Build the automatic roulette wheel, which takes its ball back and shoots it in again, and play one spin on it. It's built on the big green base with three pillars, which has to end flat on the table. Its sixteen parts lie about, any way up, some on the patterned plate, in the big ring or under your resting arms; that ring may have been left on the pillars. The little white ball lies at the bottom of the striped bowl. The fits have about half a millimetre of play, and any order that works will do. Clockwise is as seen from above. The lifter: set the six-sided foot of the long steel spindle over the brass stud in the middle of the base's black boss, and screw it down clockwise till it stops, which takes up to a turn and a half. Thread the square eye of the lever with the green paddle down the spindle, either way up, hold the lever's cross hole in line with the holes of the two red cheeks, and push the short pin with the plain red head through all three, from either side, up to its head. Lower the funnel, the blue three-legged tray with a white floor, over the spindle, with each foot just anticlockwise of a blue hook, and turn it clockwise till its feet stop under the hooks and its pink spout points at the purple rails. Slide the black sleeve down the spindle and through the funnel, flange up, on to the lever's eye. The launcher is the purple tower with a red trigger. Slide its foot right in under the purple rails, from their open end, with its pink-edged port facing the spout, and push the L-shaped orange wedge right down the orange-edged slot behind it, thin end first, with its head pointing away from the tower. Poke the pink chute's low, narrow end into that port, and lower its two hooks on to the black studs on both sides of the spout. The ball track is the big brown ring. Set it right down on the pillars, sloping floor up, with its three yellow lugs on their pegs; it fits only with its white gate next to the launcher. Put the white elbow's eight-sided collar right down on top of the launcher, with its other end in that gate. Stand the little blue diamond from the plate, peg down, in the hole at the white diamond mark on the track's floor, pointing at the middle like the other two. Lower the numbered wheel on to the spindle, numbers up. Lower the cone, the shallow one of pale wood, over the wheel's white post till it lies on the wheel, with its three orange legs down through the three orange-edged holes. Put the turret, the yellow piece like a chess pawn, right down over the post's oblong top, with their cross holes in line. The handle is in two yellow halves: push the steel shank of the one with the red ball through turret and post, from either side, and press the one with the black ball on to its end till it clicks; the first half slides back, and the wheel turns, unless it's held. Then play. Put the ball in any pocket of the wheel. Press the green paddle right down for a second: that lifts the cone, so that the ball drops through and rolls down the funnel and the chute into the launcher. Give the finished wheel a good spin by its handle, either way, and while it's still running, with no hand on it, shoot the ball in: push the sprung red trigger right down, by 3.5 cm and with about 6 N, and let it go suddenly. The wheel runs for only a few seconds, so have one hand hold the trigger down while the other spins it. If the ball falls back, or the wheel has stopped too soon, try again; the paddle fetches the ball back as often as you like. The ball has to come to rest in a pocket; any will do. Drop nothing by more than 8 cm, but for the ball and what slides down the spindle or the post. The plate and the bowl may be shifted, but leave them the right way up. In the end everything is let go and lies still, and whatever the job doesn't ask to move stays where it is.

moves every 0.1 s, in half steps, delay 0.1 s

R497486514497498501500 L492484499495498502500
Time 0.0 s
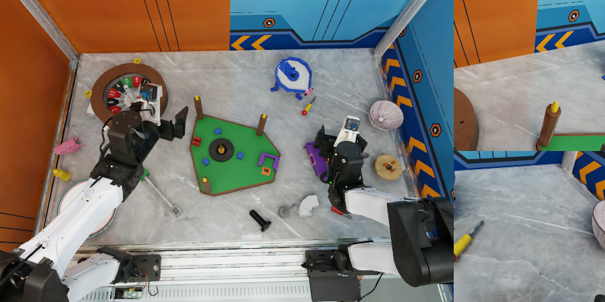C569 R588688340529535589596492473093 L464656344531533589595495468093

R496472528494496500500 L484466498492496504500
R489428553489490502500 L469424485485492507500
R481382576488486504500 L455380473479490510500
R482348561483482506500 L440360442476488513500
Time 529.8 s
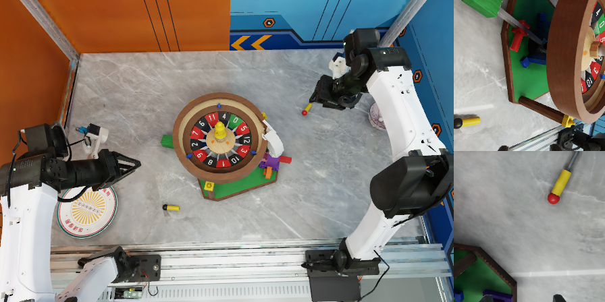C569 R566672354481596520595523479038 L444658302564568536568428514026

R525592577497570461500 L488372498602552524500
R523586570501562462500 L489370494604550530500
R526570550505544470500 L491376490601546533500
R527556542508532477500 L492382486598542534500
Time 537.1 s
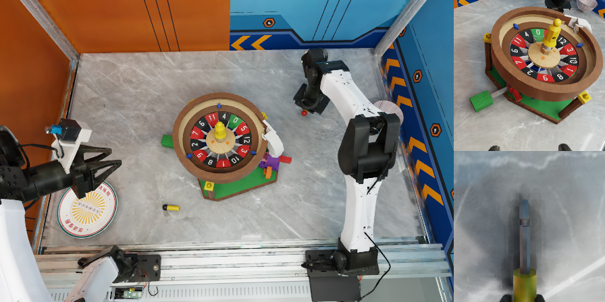C569 R571707368511598514583498444014 L442639300570552549566479428038

R498342459514456526490 L520632486507554551500
R497324444521444531490 L518630481509556552500
R491328424524434532490 L514628473509560552500
R483342419526428533490 L512626466509564550500
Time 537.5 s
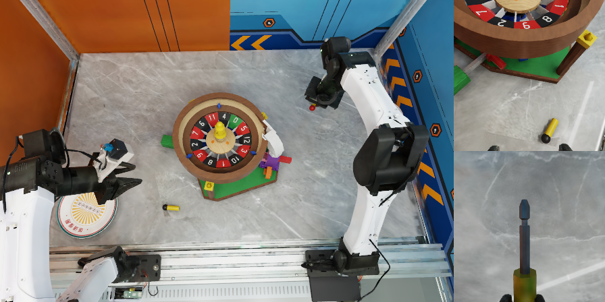C569 R572687362497598520591511461014 L448660295568569527546489412038

R475360412529426532490 L506622460510566548500
R470370408533426531490 L504620455509568546500
R465376402538426529490 L502610458511562540500
R462374399545426527490 L502600465511556534500
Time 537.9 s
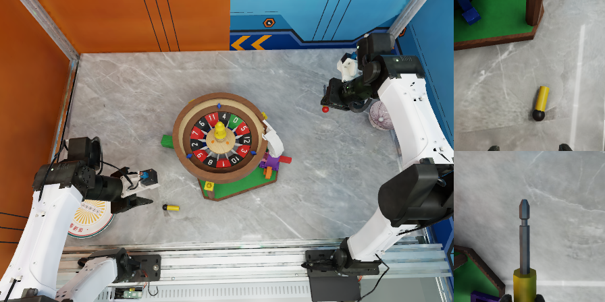C569 R571667349475593527596528494014 L451680287557582505515495401038

R457376395552426526490 L504582482510538525500
R454380392557428525490 L510568497509522516500
R451388389560428522490 L510546508509510510500
R449394388565430521490 L510532512509504505500
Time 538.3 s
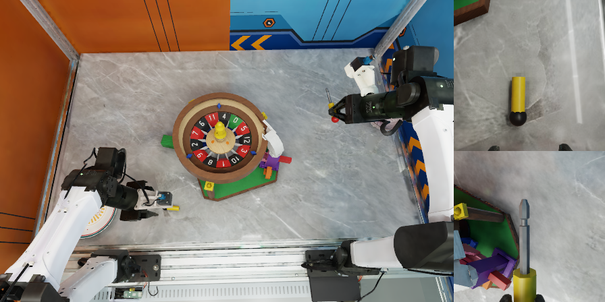C569 R568650333455582536588535531014 L453694281547588495495497400038

R446402385568432518490 L508516514506500502500
R445408382572434518490 L505508510
R443416383573438516490 L502504505
R443422388576442515490
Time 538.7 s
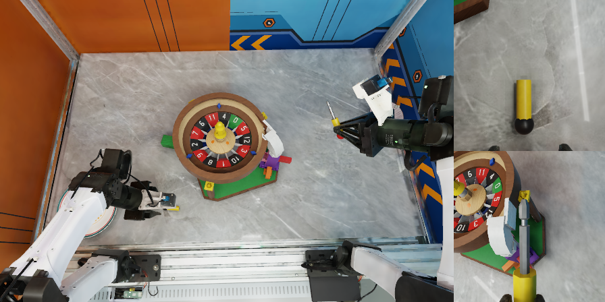C569 R562637315438566544572525564013 L454696283546589497493500400038

R450438409564452513490
R459450432551462512490
R471466462531474509490
R482478481517482511490
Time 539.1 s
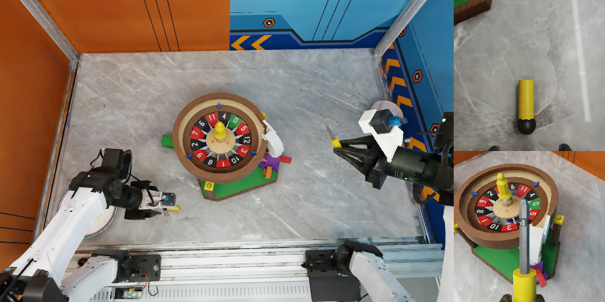C569 R557629302428550547557504582013 L454696283546589498494501400038

R486484491509488510490
R490486492505492508490
R489488494504494508490
R489490494501494509490
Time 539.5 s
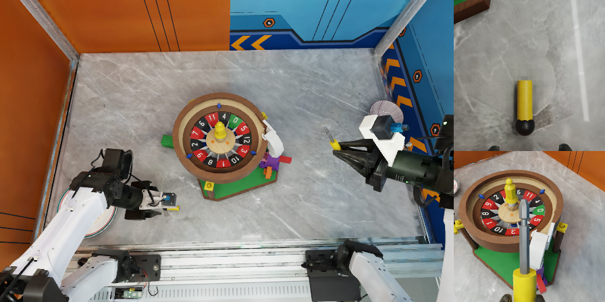C569 R556628301425548547553501585013 L454697283546589497494500400038

R491490495502496507490
R495494496501496504490
R499496497
R498498499
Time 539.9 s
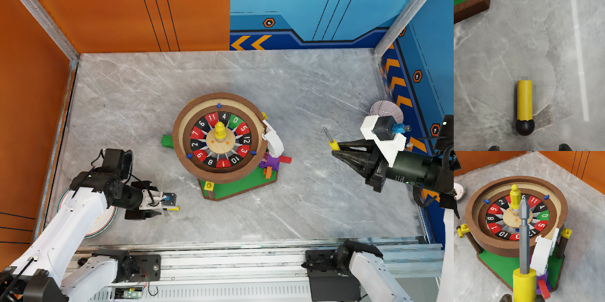C569 R555627300423545545551502586013 L454697283546589497494500400038

hold
hold
hold
L506512500
L514526503
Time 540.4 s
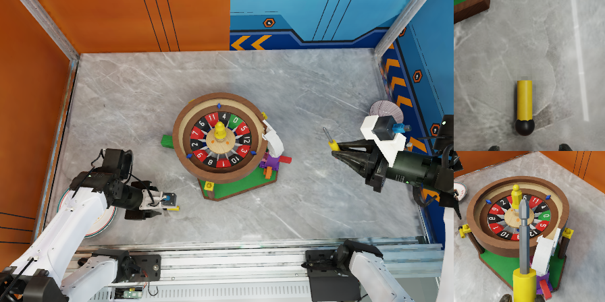C569 R555627300423545545551503586013 L454697283546589497494500400038

L518536504
L517534511
L515528516
L513522517506498500500
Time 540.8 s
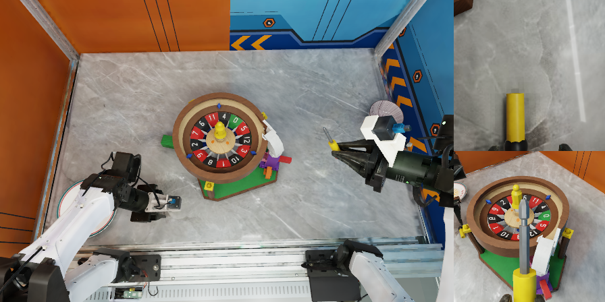C569 R555627300423545545551503586013 L457702281545589494492497400038

L511518517506498500500
L510514514506498500500
L509512512
L509512512
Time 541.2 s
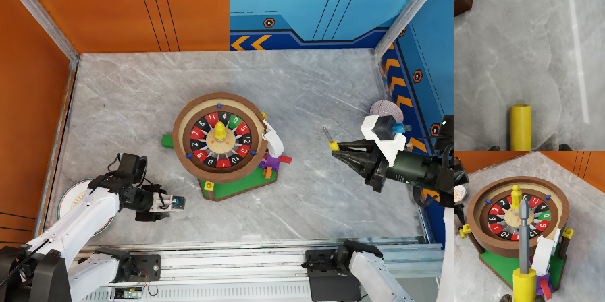C569 R555627300423545545551503586013 L458706282545589495492499400038

L507514509
L505510508
L503506510
L503500510
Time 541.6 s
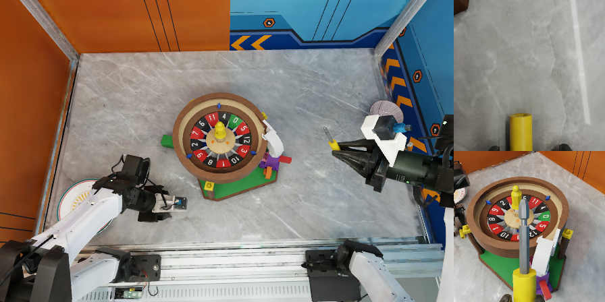C569 R555627300423545545551502586013 L459708282545589496492499400038

L502500507
L502500507
L500500506
L501500504
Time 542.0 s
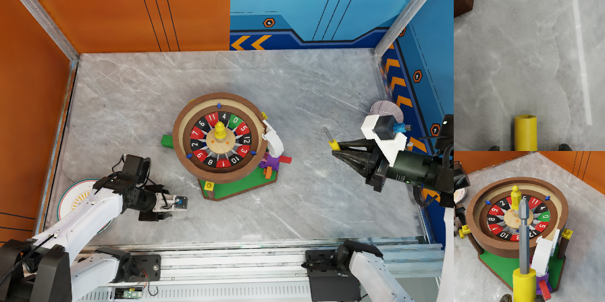C569 R555627300423545545551502586013 L460708283545589497493500400038

hold
hold
L500498500500500500462
L500498500500500500462
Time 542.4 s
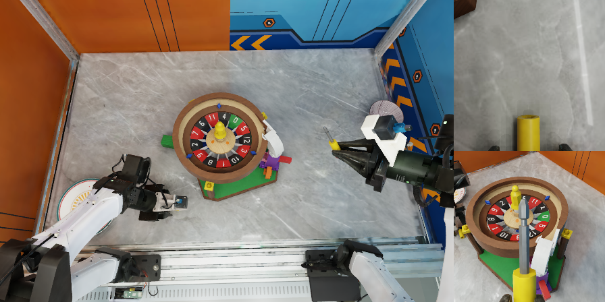C569 R555627300423545545551502586013 L460708283545589497493500400027

L500498500500500500485
L500498500500500500486
L500498500500500500486
L500498500500500500486
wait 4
R497502514506494496490 L500492500
R494502528514488490490 L499484497
R483510558528474481490 L497460501498498499490
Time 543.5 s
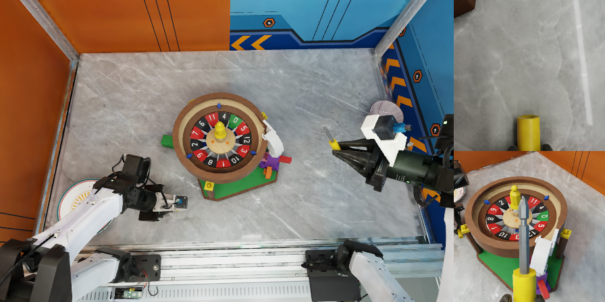C569 R555627301423545545551500586013 L459708283545589497493500400015

R476518583541464470490 L497436508501494498490
R467526601554456464490 L490404522500484489490
R463532614561452462490 L482386525496472482490
R451536612567450463490 L473368526493458472490
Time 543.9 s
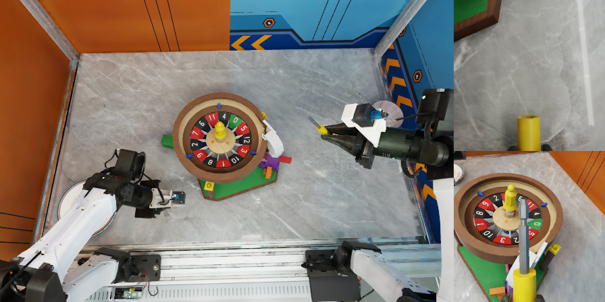C569 R550630312421548538533481593013 L458698286546589501498502400015

R441532608571450462490 L475356521490454462490
R431536602572450465490 L476348519490448456490
R428540599572450467490 L480346520493446450490
R421546595573452469490 L483348524496446447490
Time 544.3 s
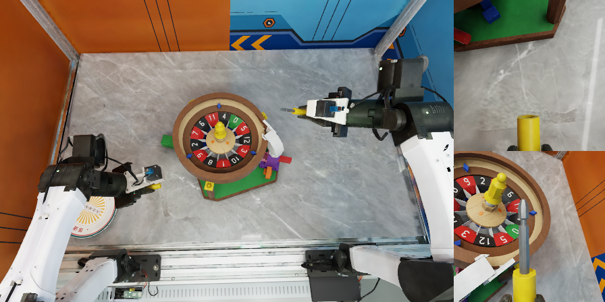C569 R540637328420551531502451587013 L450676293555582517526502403015

R414550590572452471490 L485346529499444444490
R407554581571454475490 L483342528502444441490
R401554579570454477490 L480338525507446441490
R407556568565458479490 L479340516509450441490
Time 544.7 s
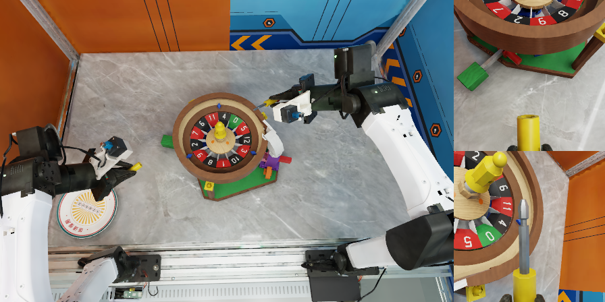C569 R525646340419553526474429565013 L444654299563568537555495417015

R412554560560462481490 L480342508510454442490
R437552543547474487490 L489370502510466450490
R459548532535482491490 L496396499509476458490
R477540515523490496490 L507434498507488470490
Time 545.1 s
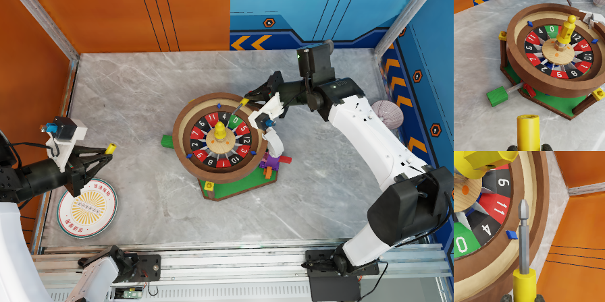C569 R512654347418553523458418540013 L438633301564552557572484433015

R485546501512496496490 L509458499506496479490
R483548483 L508472501507500486490
R478540473 L506474502510502491490
R480522473 L503476503511502493490
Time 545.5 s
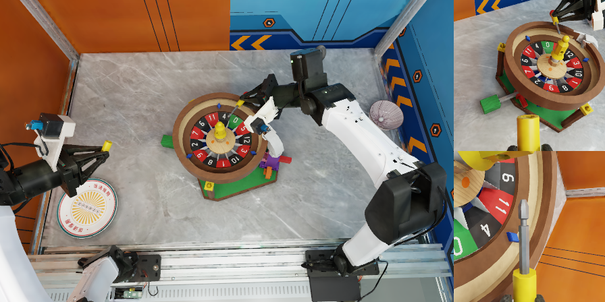C569 R510659347418553524456416533013 L439629300565548559574477436015

R485508477 L503478503510502495490
R495496485 L503480503508502496490
R499492491 L501486503507502498490
R499494491 L501492503
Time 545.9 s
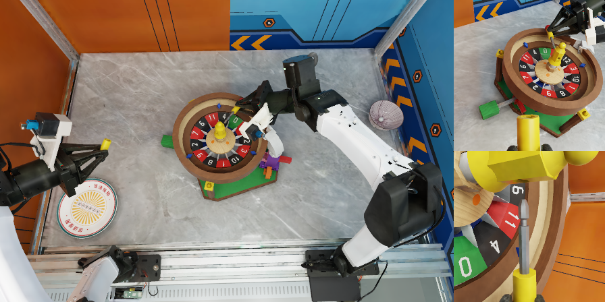C569 R507661345419553524455417533013 L439627300567545560573478435015

R499498491
R500500489
R500500489
R499500491
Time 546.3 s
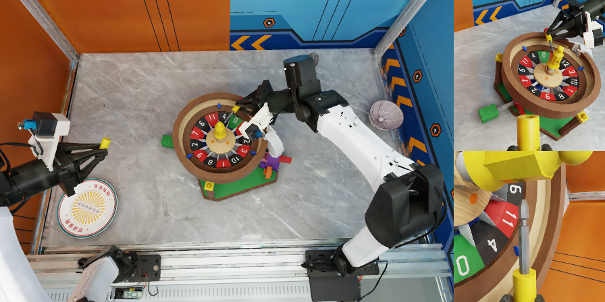C569 R508661345419553525455417532013 L439626301567543560573478435015

R499498496
hold
hold
hold
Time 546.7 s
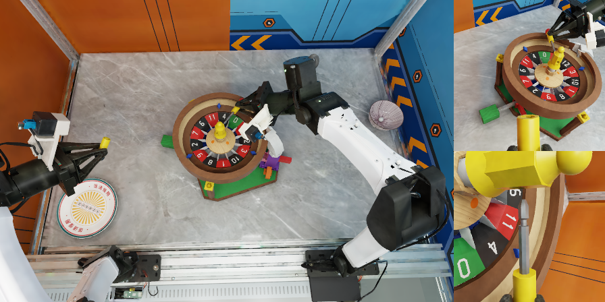C569 R507660344419553525455416532013 L439626301567543560573478435015

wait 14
R501500498
R501500496
R499500496
R501500496
hold
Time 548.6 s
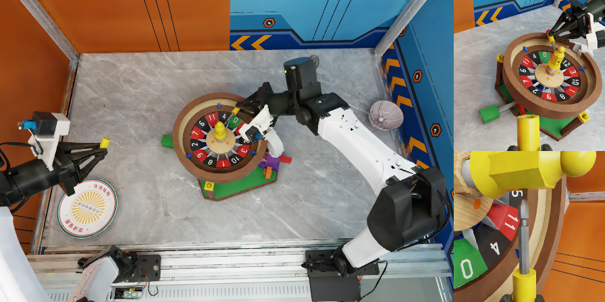C569 R508661343419553525455417532013 L439626301567543560573478435015

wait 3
R499500497
R497500497
R497500497
R496500499
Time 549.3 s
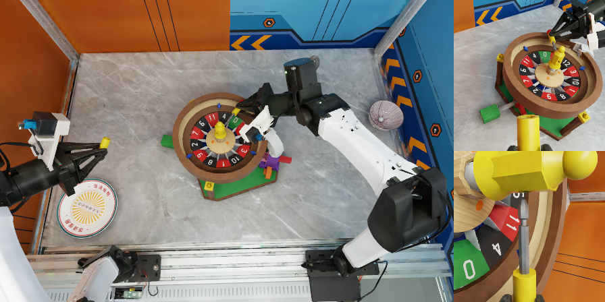C569 R508661343419553525455417532013 L439626301567543560573478435015

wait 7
R498500499
hold
hold
hold
R501500498
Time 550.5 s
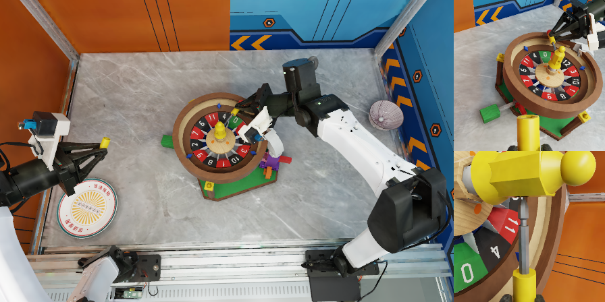C569 R507661343419553525455416532013 L439626301567543560573478435015

R499500496
R496500492
R493498491
R492496493
R496496494
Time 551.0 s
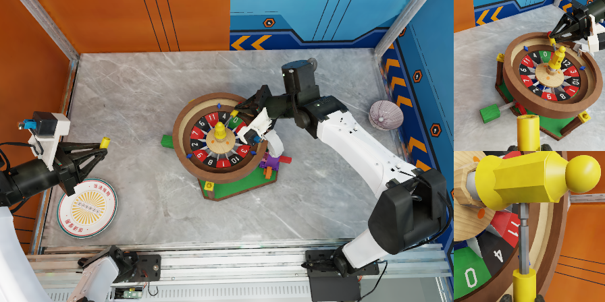C569 R506661342419553525455417533013 L439626301567543560573478435015

R499496497
hold
hold
hold
